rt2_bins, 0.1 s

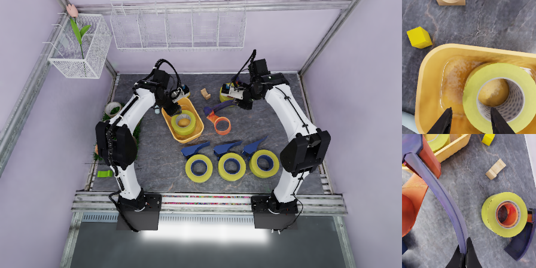R 436 -130 169, 25 43 -87, 96 -19 18, 3. L 439 149 102, 20 -31 -93, -81 -58 2, 46. Camera 0 0 851, 38 3 -93, 2 -100 -3

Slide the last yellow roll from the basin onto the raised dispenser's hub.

0 128 128 128 128 128 128 255 128 128 128 128 128 128 126
